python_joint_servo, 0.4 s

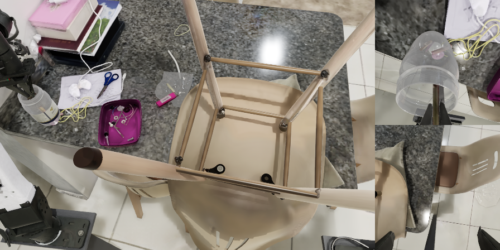R joints -12 77 99 -84 -7 -11, 276 -438 315, 50 2 -87, 2 -100 -1, 92. L joints 20 116 109 -91 0 2, 331 523 146, -12 -4 -99, 32 -95 0, 6. Camera -93 -4 707, 53 10 -84, 11 -99 -5
right.servo_j([-0.215, 1.339, 1.727, -1.462, -0.116, -0.192])
right.gripper.move(0.092)
left.servo_j([0.357, 2.020, 1.894, -1.580, 0.008, 0.036])
left.gripper.move(0.006)

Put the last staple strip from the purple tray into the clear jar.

left.servo_j([0.356, 1.995, 1.878, -1.539, 0.001, 0.035])
left.gripper.move(0.002)
